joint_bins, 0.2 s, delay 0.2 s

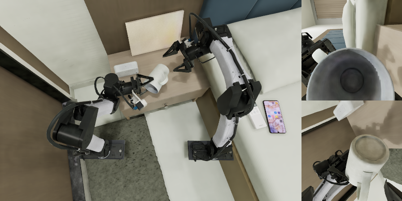R joints 12 119 117 -82 -54 30, 376 -52 234, -11 81 -58, -30 -58 -76, 91. L joints -15 93 29 55 59 100, 304 41 166, 27 -96 -9, 0 9 -100, 84. Camera -28 37 881, 33 0 -95, 1 -100 0

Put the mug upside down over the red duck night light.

128 129 130 127 128 128 255 128 129 130 127 129 129 118
